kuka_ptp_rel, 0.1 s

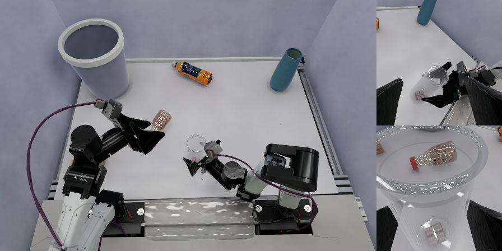R joints 70 100 16 84 28 -1, 201 20 108, 74 68 -1, 68 -74 2, 86. L joints -12 29 39 -11 39 -27, 186 145 322, 63 -78 -2, -68 -56 47, 86. Camera -171 49 956, 50 -1 -87, -2 -100 0

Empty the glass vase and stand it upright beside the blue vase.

R: PTP_REL {A1 -0.03, A2 -0.12, A3 0.01, A4 -0.06, A5 0.03, A6 -0.56}
